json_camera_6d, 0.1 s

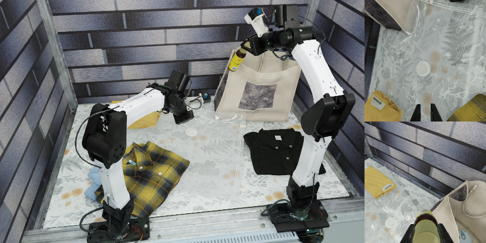R 234 -283 1019, -53 -13 84, 78 -47 42, 26. L 26 -25 1078, 38 24 89, 27 90 -36, 12. Camera 874, 0 -77 -64
{"right": {"position": [0.234, -0.283, 1.019], "rotation": [-0.336, -0.874, -0.352, 0.779, -0.468, 0.418], "gripper": 0.026}, "left": {"position": [0.026, -0.025, 1.078], "rotation": [0.884, -0.375, -0.279, 0.267, 0.895, -0.358], "gripper": 0.012}}

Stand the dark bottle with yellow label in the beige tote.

{"right": {"position": [0.259, -0.306, 1.035], "rotation": [-0.255, -0.889, -0.379, 0.853, -0.392, 0.345], "gripper": 0.000}, "left": {"position": [0.016, -0.010, 1.106], "rotation": [0.924, -0.366, -0.107, 0.325, 0.902, -0.283], "gripper": 0.004}}
